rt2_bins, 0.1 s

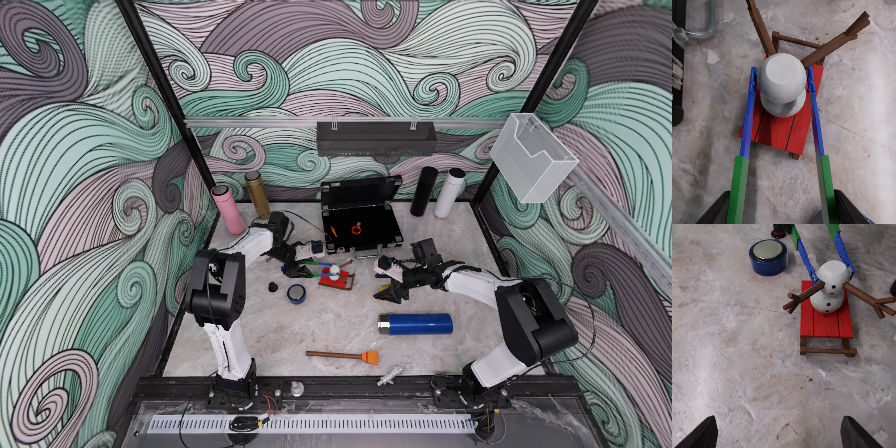R 277 -76 98, 9 81 -58, 98 -16 -7, 73. L 348 146 90, 3 -61 -79, -100 -4 0, 56. Camera -131 56 876, 65 0 -76, 0 -100 -1

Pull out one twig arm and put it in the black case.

0 128 136 132 125 129 114 64 128 128 128 128 128 128 129
